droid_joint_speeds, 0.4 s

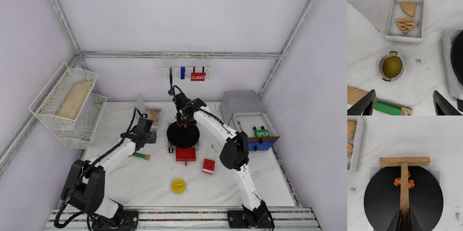R joints 36 134 133 -68 13 30, 459 -19 144, 42 3 -91, 6 -100 0, 11. L joints -22 87 57 -23 -15 -16, 380 194 128, 64 1 -77, -2 -100 -2, 74. Camera -126 54 890, 65 -1 -76, 0 -100 1

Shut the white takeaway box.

[0.00, 0.01, 0.01, -0.01, 0.00, 0.00, 1.00, 0.38, 0.30, 0.20, 0.09, 0.28, 0.30, 0.19]
